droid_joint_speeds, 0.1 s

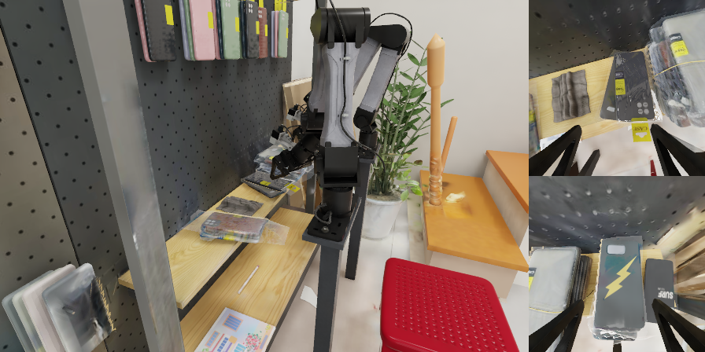R joints -6 75 11 17 -1 -1, 275 -271 119, 68 -5 -73, -8 -100 0, 92. L joints -63 101 33 7 -30 -39, 225 4 98, 64 -14 -75, -27 -96 -5, 92. Camera -101 809 448, 40 -83 -39, -90 -43 -1

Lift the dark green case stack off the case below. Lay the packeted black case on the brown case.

[0.02, 0.16, -0.05, 0.23, 0.02, 0.01, 0.00, -0.04, 0.21, 0.05, 0.22, -0.04, -0.01, 0.00]
